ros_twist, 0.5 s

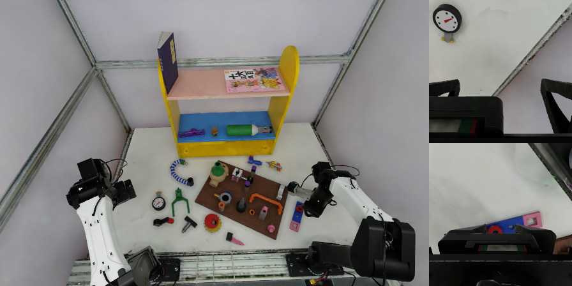R 184 -330 71, -4 0 -100, -71 70 3, 42. L 197 415 217, 35 22 -91, -47 88 3, 93. Camera -118 62 877, 65 -1 -76, -3 -100 -2

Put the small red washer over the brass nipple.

right_twist: {linear: {x: 0.003, y: 0.002, z: -0.009}, angular: {x: 0.00, y: 0.00, z: -0.01}}
right_gripper: {position: 0.041}
left_twist: {linear: {x: 0.000, y: 0.000, z: 0.000}, angular: {x: 0.00, y: 0.00, z: 0.00}}
left_gripper: {position: 0.093}
